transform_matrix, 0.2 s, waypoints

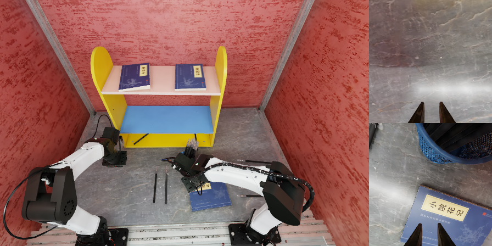R 194 -72 85, 24 3 -97, 47 -88 9, 19. L 309 283 74, 23 0 -97, 0 -100 0, 19. Camera -125 -22 855, 66 -2 -75, -3 -100 0
right matrix: 0.850 0.471 0.237 0.194 0.478 -0.878 0.031 -0.072 0.222 0.087 -0.971 0.085; gripper: 0.019
left matrix: 0.973 -0.002 0.231 0.309 -0.003 -1.000 0.001 0.283 0.231 -0.001 -0.973 0.074; gripper: 0.019

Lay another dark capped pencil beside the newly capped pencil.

right matrix: 0.759 0.603 0.247 0.204 0.598 -0.795 0.102 -0.090 0.258 0.070 -0.964 0.095
